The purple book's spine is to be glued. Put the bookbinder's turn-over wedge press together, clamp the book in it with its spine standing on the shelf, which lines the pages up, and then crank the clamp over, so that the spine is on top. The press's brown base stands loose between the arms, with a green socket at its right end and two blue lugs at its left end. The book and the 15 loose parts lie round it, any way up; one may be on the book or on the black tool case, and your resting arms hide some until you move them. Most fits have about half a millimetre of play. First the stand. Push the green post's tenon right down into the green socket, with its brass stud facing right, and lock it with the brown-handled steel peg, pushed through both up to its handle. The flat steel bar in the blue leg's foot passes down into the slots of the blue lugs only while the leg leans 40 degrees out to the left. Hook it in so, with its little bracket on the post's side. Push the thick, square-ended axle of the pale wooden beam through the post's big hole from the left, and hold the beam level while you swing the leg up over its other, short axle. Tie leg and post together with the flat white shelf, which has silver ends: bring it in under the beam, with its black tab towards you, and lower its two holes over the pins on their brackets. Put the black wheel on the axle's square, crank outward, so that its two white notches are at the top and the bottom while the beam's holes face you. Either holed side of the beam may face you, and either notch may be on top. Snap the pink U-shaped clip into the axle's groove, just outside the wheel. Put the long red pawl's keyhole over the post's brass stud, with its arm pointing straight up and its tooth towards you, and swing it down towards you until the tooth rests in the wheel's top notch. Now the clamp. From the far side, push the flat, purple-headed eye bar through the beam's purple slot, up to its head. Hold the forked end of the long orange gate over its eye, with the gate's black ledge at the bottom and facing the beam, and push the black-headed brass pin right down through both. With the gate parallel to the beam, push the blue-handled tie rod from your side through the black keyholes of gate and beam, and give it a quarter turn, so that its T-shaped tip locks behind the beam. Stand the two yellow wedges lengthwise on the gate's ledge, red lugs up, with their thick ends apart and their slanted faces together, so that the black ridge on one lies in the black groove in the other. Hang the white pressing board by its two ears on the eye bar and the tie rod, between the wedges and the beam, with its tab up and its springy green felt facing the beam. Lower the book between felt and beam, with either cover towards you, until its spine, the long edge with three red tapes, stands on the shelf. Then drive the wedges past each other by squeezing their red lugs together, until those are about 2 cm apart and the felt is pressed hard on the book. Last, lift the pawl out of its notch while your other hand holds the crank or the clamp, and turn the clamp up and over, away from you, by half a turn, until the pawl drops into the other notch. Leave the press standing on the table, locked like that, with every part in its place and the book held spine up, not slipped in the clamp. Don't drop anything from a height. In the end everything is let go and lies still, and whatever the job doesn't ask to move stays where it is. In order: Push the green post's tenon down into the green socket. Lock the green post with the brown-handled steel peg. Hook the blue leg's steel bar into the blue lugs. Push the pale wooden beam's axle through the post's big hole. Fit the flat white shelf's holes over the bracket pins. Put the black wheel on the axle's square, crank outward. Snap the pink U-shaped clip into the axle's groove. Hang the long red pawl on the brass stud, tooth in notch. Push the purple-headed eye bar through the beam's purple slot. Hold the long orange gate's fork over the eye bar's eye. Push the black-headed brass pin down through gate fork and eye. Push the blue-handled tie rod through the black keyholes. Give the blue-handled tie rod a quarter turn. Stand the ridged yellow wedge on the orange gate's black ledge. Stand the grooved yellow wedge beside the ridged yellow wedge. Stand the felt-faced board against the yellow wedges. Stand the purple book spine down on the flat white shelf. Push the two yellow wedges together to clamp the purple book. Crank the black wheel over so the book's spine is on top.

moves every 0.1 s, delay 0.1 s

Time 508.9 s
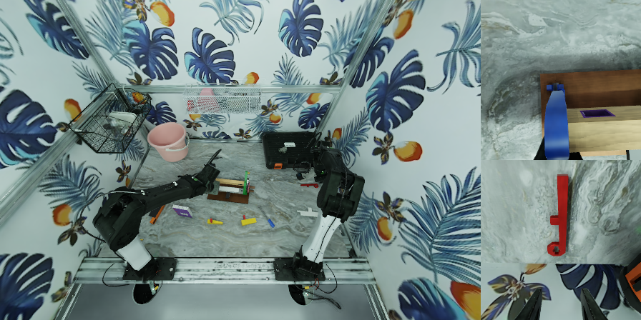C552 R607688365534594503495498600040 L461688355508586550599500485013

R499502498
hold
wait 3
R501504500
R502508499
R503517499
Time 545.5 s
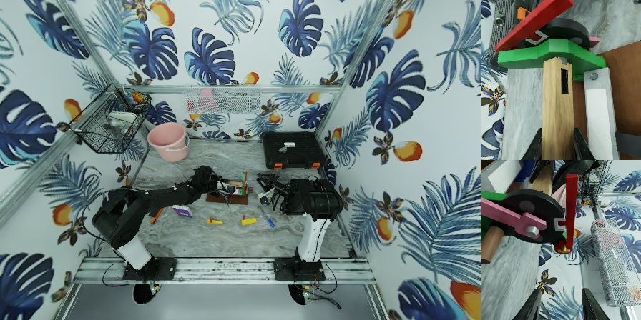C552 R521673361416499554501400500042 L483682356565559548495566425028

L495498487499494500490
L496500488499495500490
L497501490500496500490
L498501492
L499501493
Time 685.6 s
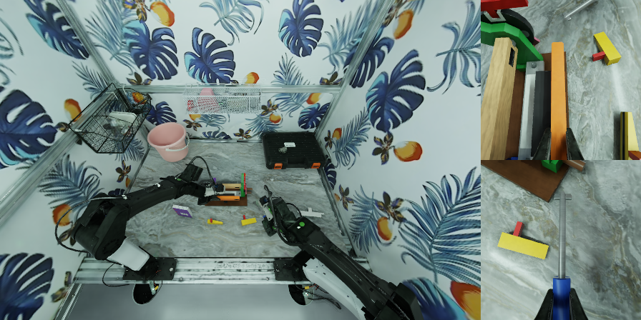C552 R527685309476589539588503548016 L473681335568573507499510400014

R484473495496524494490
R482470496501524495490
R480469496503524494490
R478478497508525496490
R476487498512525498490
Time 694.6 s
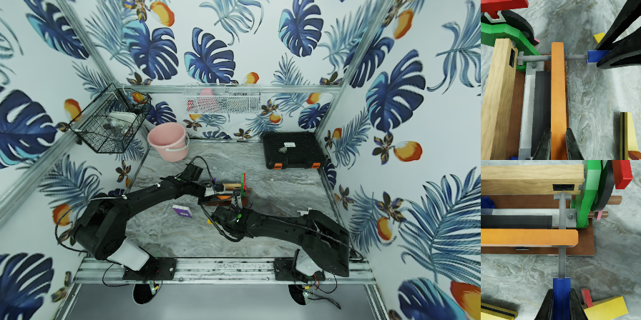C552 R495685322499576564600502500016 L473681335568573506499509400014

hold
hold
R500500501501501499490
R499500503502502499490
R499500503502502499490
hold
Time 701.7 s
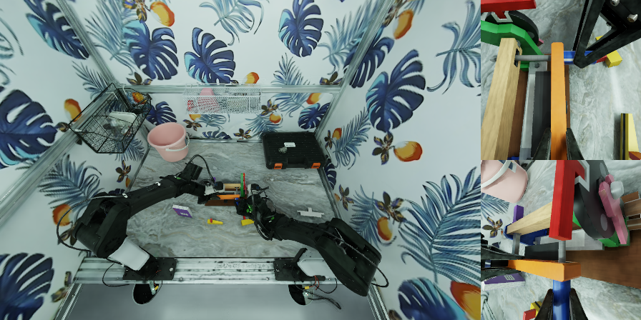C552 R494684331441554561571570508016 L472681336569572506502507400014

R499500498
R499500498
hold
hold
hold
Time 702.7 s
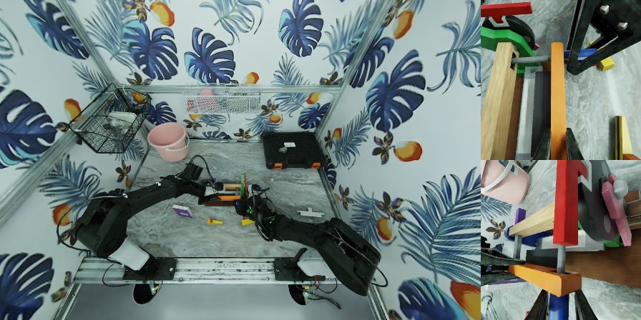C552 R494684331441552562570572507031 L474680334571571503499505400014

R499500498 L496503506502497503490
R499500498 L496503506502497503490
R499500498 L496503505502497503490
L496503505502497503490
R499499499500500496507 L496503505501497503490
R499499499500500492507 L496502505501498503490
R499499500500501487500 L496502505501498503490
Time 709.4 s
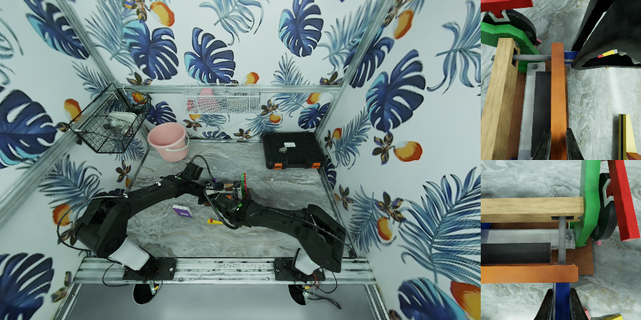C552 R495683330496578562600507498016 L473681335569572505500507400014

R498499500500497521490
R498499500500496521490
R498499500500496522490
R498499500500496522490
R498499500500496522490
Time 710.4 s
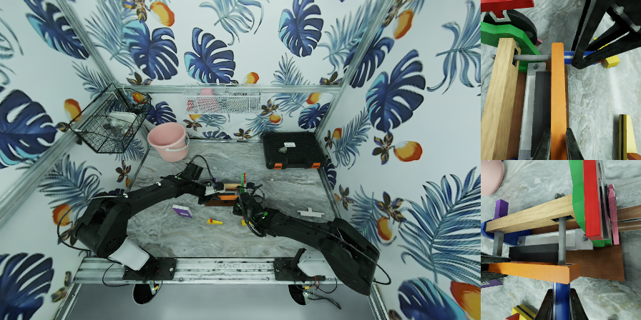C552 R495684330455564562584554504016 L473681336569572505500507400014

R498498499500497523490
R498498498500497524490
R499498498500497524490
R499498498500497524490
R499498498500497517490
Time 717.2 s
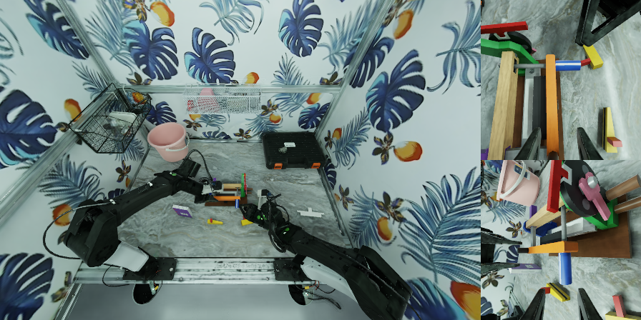C552 R502679322434545560560580505034 L471672332567574502496506400037

L496492499500498506500
R499498501 L496494500501498507500
R499498501 L496495499501498507500
R499498501 L495496499501497508500
R499498501 L495495499501497508500
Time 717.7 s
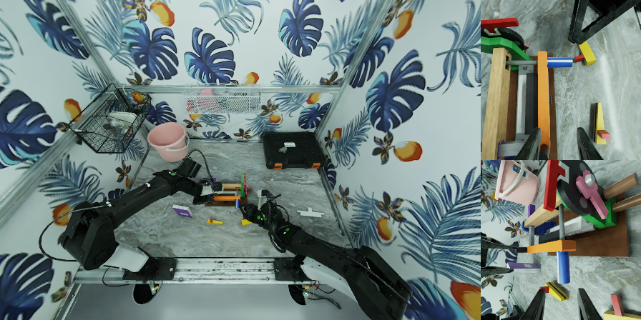C552 R502679322434545560560580505034 L470672328562578500495504400037

R499498501 L495495500501497508500
R499498501 L495495500500497508500
R500498501 L494496499500496508500
R500498501 L494497498500496509500
R500498501 L494497497500496509500
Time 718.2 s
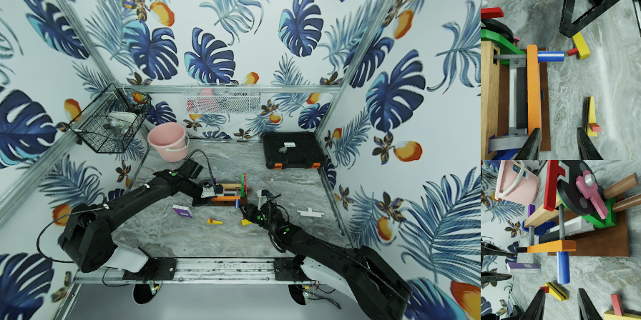C552 R502679322434545560560580505034 L469672325556583498495502400037

R499498501 L494498497501496510500
R500498501 L493498497501496510500
L492500495501496512500
L491502494501496513500
L490507490501496516500
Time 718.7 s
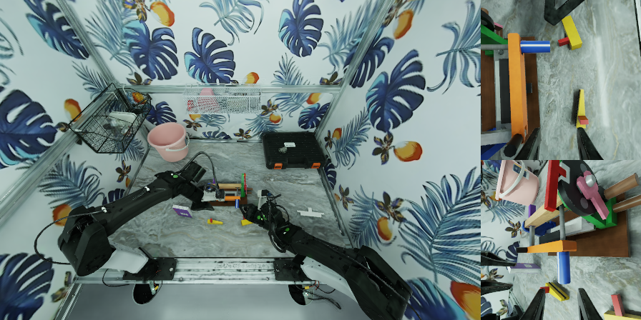C552 R502679322434545560559580506034 L468673321546589497494499400037

L489510489502496517500
L489510492502496516500
L487511493502496515493
L486513494502495514493
L487513494501496513495
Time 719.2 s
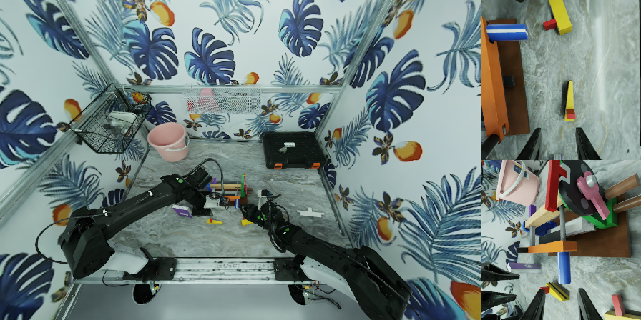C552 R501679322434545560559580506034 L466676315532595498493500400031

L488512495501496512500
L489510497501496510500
L489511497501496510500
L489511496501496510500
L490511496501496510500
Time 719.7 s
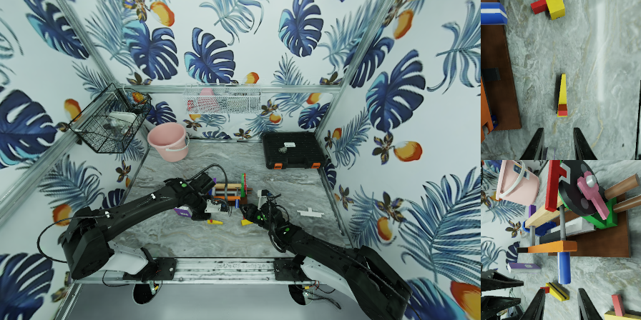C552 R501679322434545560559580506034 L465679312524597498494500400030

L491509498501496509500
L492507501501496507500
L492506503500497506500
L493505503500497505500
L493505502500497505500
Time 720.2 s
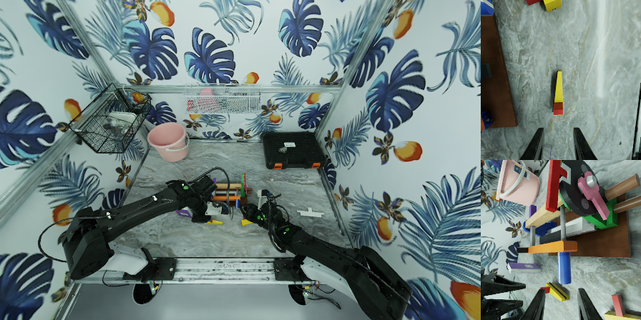C552 R501679322434545560559580506034 L464680311521598499494500400030

L494505503500497505500
L494505503500497504500
L496504502500498503500
L498503501
hold
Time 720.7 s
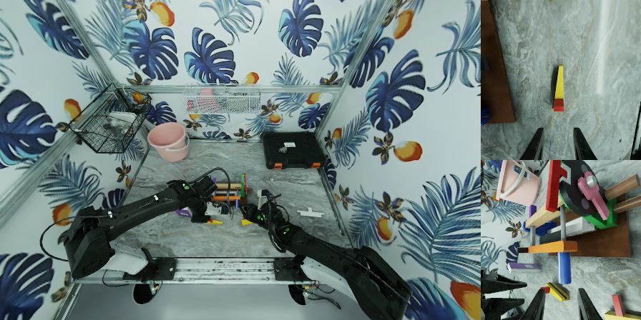C552 R501679322434545560559580506034 L462681312517599500497501400030

hold
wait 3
L501504500
L502509500
L503517500
L504521501
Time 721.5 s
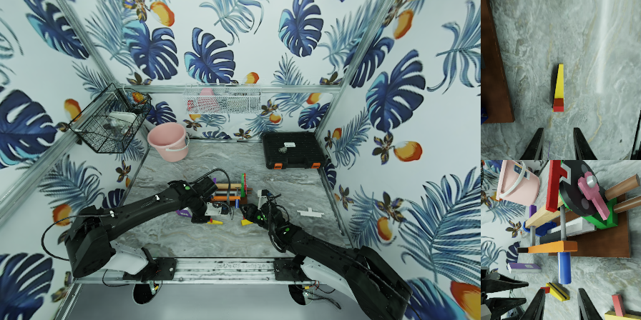C552 R501679322434545560559580506034 L462684311516599499497500400030

L505520502
L507513503
L508509504502501497500
L507508504502501497500
L506509503
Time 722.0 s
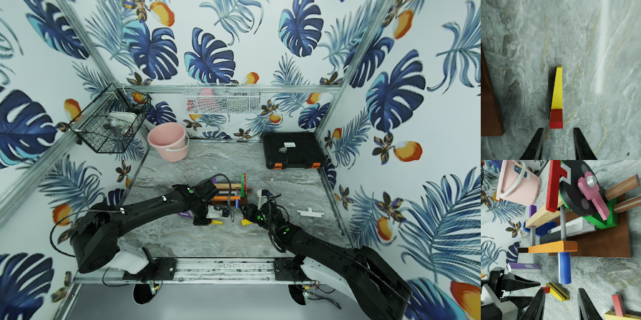C552 R501679322434545560559580506034 L462690311515599499497499400030

L505508501
L505507501
L505507501
L505507501
L504506501
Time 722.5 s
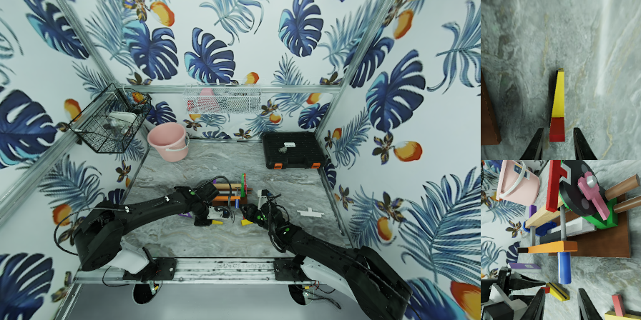C552 R501679322434545560559580506034 L462693312516599499497500400030

L504504501
L504502501
L504501501
L503501500
L503501500
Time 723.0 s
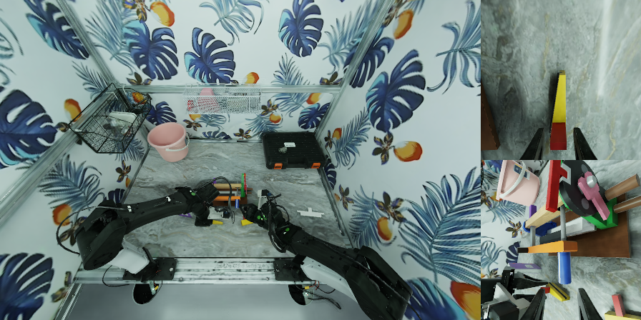C552 R501679322434545560559580506034 L463694312516599500497500400030

L503501499
L502500499
hold
hold
hold
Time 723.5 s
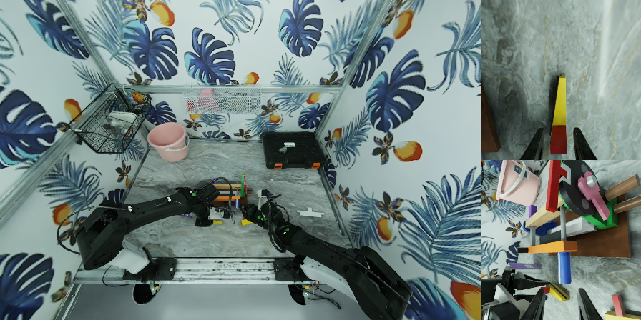C552 R501679322434545560559580506034 L463694312517599500497501400030

L500500500499500500470
L500500500499500500470
L500500500500500500487
L500500500500500500487
L500500500500500500487
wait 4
L500497500
L500495500
L500492500
L500489500
L501483501
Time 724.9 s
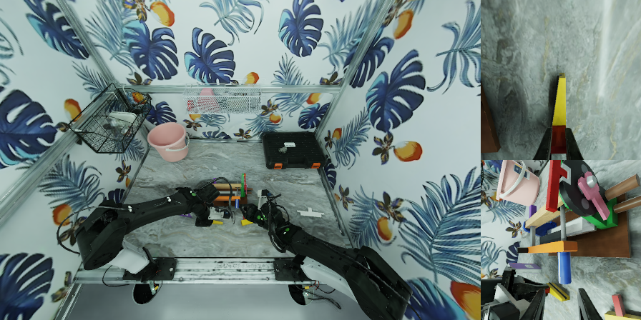C552 R501679322434544560559580506034 L463694312517599500497500400014

L502479502
L503470504
L504463506503500498490
L505454511503500497490
L506447515504500497490
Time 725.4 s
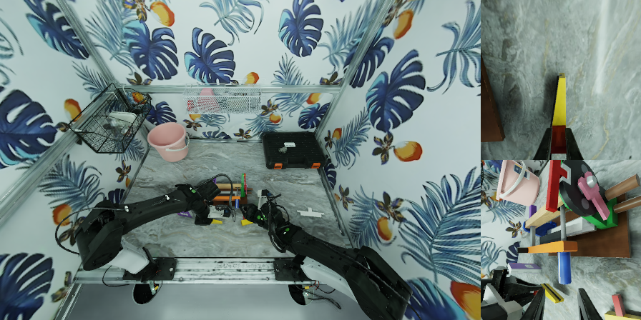C552 R501679322434544560559580506034 L464688312515599499497499400014

L506447517504500498490
L503450517504500499490
L501456515
L499461515502499502490
L499466516502499503490
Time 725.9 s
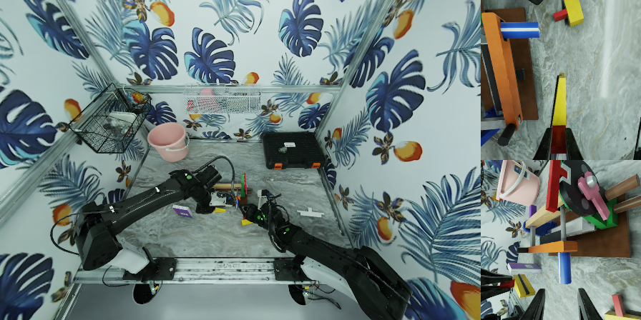C552 R501679322434544560559580506034 L469669320520598504497504400014

L499469517502499503490
L502477526504499503490
L506485534505499503490
L503493527505499503490
L503500525505499502490
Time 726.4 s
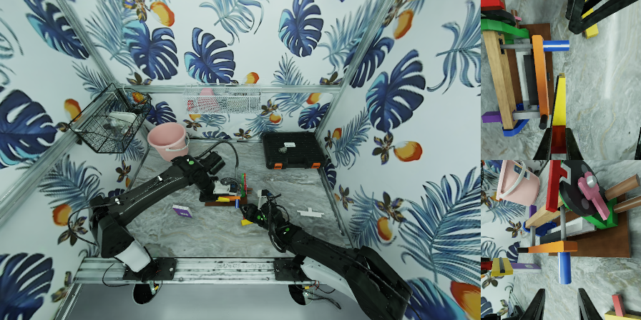C552 R501679322434544560559580506034 L473662329519598506498506400014

L502503523505499502490
L504501525506499501490
L505502527507499500490
L504501524507499499490
L503499522507499499490
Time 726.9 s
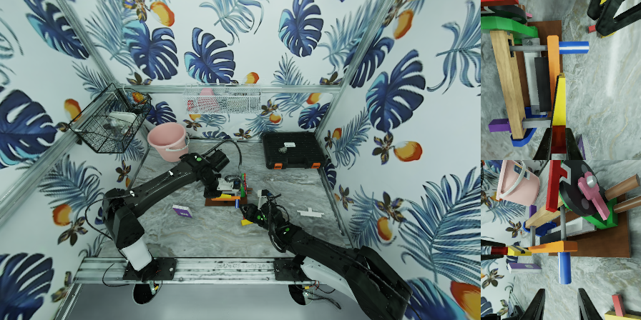C552 R501679322434544560559580506034 L474667334517598507499507400014

L501500519507499499490
L498501516506500499490
L497501513505500499490
L494504510504500500490
L494504508504500500490
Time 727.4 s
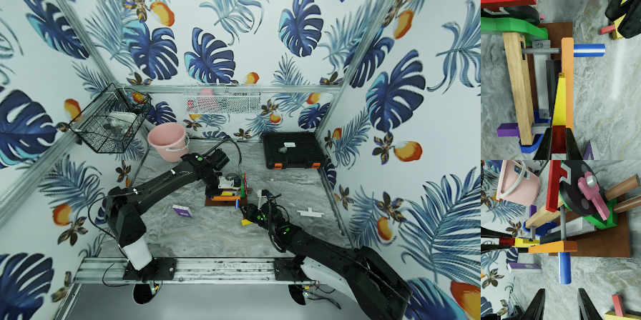C552 R501679322434544560559580506034 L474669337518598509499510400014

L494504507504500500490
L495500507504499500490
L496495508504499499490
L497493508504499499490
L497493508504499499490
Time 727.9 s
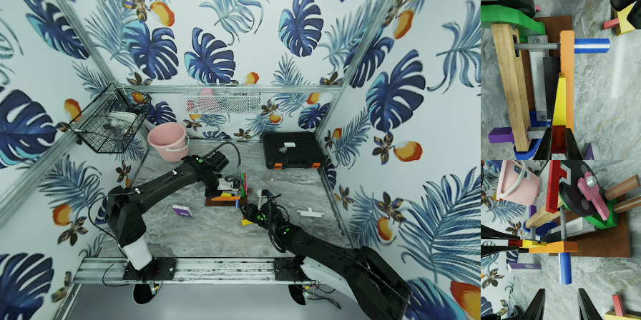C552 R501679322434544560559580506034 L474672337517598509499509400014

L497493507504500499490
L497493507504500499490
L497493506504500500490
L498494504504500500490
L499494501
L500494500
L500497499
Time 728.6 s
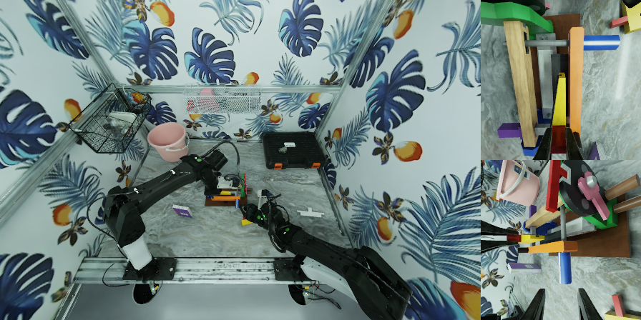C552 R501679322434544560559580506034 L473670339518598513500513401014

hold
L501501498
L501501498
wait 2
L499504499
L499508500
L500510500499499500490
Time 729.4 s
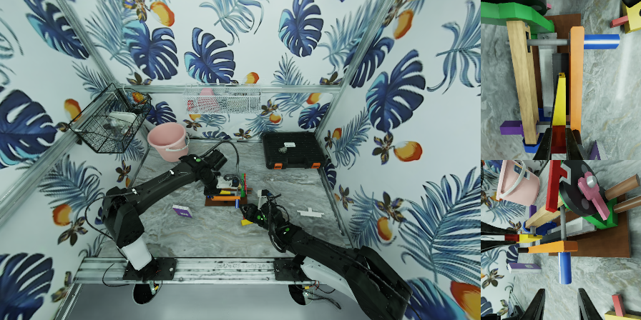C552 R501679322434544560559580506034 L472671339517598512500513401014

L501510501
L502510502
L502511502499500500490
L502509502
L503509503
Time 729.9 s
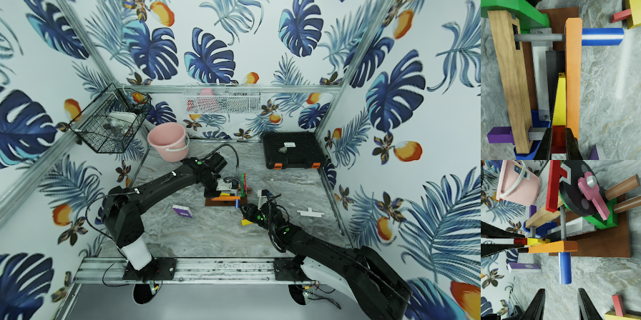C552 R501679322434544560559580506034 L472674338517598512500512401014

L502510502
L501511502
L501511501
L501510501
L500510500
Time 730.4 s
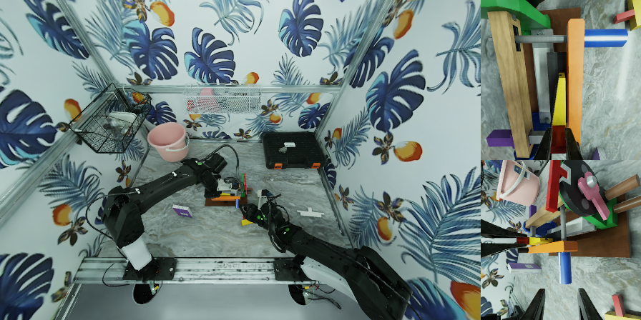C552 R501679322434544560559580506034 L472675339517598513500513401014

L499509499
L498508498
L498506497
L499503499
L499502499
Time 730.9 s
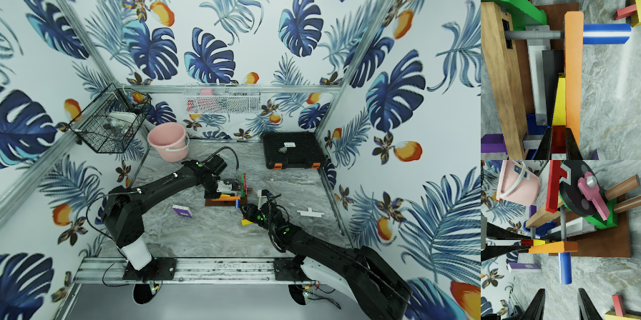C552 R501679322434544560559580506034 L472677338517598512500512401014

hold
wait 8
L500501499500500500519
L500501499500500500519
L500500499500500500516
L501498501
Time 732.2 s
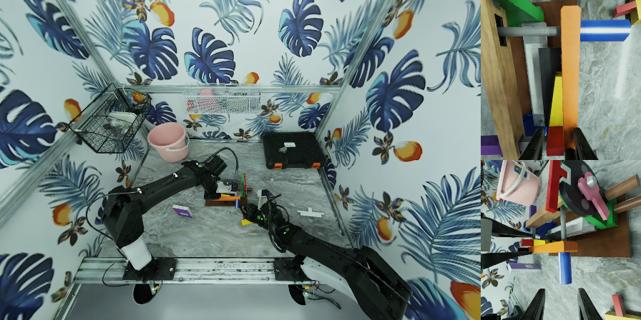C552 R501679322434544560559580506034 L471678337516598511500511401031

L501497501
L501497501
L501497501
L502497501
L501498501
L501498501
L501498501
L501499501
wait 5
R501501499497501500500 L500497500
R502502499494502499500 L499494500
R504503498488503499500 L498491499
R506505497483505498500 L498488499
R508510495479506497500 L497486498
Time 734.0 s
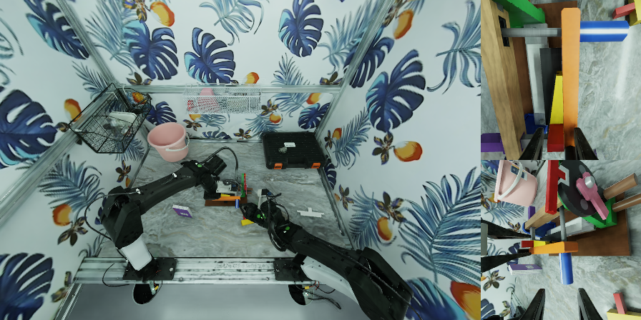C552 R502677323436548560559581499034 L471677337517598512500512401031

R510515491476507496500 L496486498
R512519489473507496500 L495486497
R513520488472508495500 L494485497
R514520488470509495500 L494482496
R513521486469510495500 L494480495
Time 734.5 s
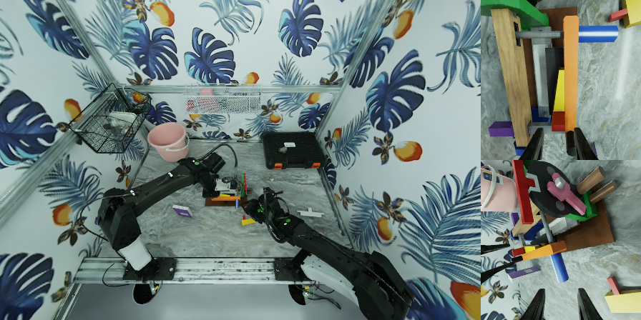C552 R504678323442563551559576473034 L471671337517598513500513401031

R514522485469511495500 L495485496
R514522484469511495500 L495492496
R515521484469512495500 L495498496
R515519484469512495500 L496500497
R515518483469513495500 L497500498
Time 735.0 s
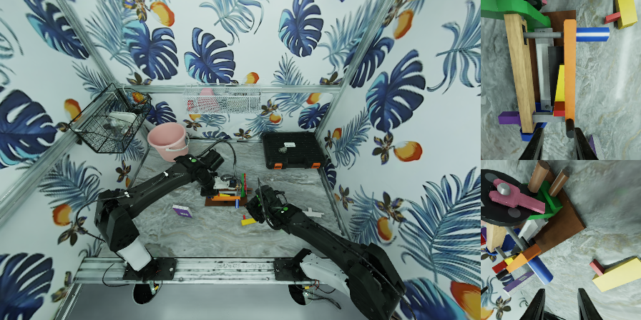C552 R507681321450579536555561443034 L470668337518598513500513401031

R514518483469513494500 L497500498
R514517482470514494500 L498499499
R514516481470514494500
R515516481470515494500
R516515481470515494500
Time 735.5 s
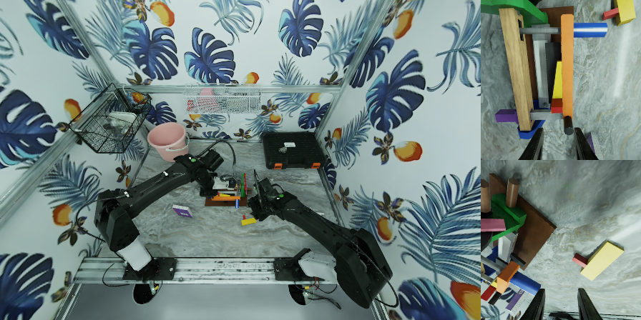C552 R510684320458589518545538419034 L469667336517598512500512401031

R515514480470515493500
R515513479471515493500
R512511480476511494500
R513511479476511494505
R513510479475512494505
